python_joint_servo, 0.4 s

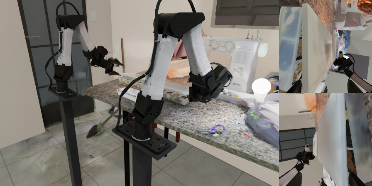R joints -16 106 42 13 -67 44, 375 -255 81, 49 82 -29, -16 -24 -96, 61. L joints 16 103 40 15 69 -46, 364 249 87, 49 -83 -27, 16 -22 96, 60. Camera -407 -710 391, 66 67 -35, 71 -70 0
right.servo_j([-0.281, 1.851, 0.740, 0.233, -1.176, 0.760])
right.gripper.move(0.061)
left.servo_j([0.279, 1.803, 0.693, 0.267, 1.207, -0.796])
left.gripper.move(0.060)

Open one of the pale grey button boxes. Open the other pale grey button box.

right.servo_j([-0.214, 1.715, 0.850, 0.022, -1.047, 0.832])
right.gripper.move(0.060)
left.servo_j([0.213, 1.689, 0.800, 0.065, 1.049, -0.855])
